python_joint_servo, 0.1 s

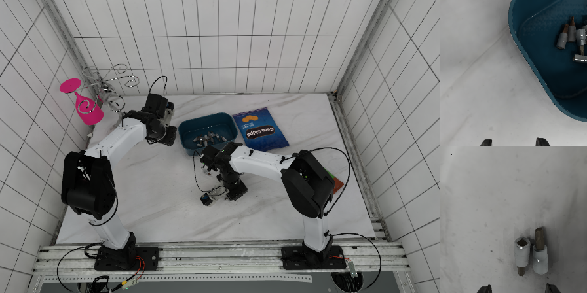R joints 51 110 79 -64 1 -68, 208 -47 44, -3 -9 -100, 86 50 -7, 35. L joints -15 99 78 -43 0 -1, 403 195 126, 42 -11 -90, -25 -97 0, 28. Camera -175 -3 909, 57 0 -82, 0 -100 -1
right.servo_j([0.894, 1.920, 1.378, -1.114, 0.024, -1.191])
right.gripper.move(0.035)
left.servo_j([-0.260, 1.729, 1.357, -0.746, -0.003, -0.011])
left.gripper.move(0.028)

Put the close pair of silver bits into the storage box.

right.servo_j([0.894, 1.895, 1.382, -1.125, 0.004, -1.205])
left.servo_j([-0.260, 1.718, 1.355, -0.744, -0.003, -0.010])
